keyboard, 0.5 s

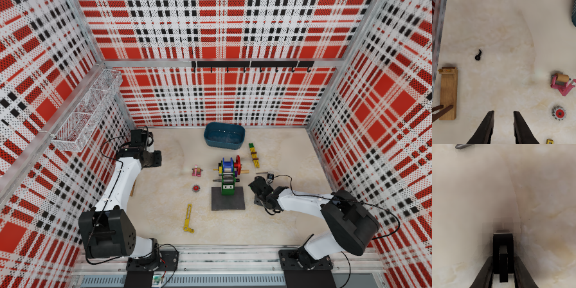R 234 874 385, 12 87 47, 97 1 -25, 20. L -280 701 487, -5 85 53, 100 1 9, 22. Camera 895, 0 77 64, 100 0 0

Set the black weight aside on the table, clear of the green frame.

R> f3 x13
